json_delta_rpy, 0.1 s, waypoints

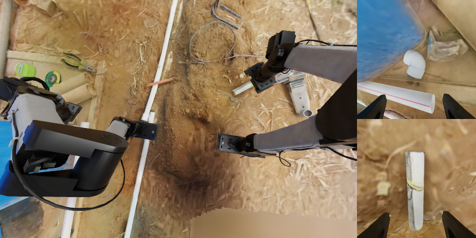R 310 -280 71, 8 -13 -99, -81 -59 1, 72. L -7 502 203, -38 51 -77, 90 1 -44, 77. Camera 49 7 649, 5 8 -100, 15 -99 -7

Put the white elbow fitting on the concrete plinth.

{"right": {"position": {"x": -0.3, "y": -0.4, "z": -0.2}, "rotation": {"roll": -0.3, "pitch": 0.1, "yaw": -0.3}, "grip": 0.76}, "left": {"position": {"x": -0.8, "y": 3.5, "z": -1.3}, "rotation": {"roll": -3.2, "pitch": 0.1, "yaw": -0.1}, "grip": 0.75}}
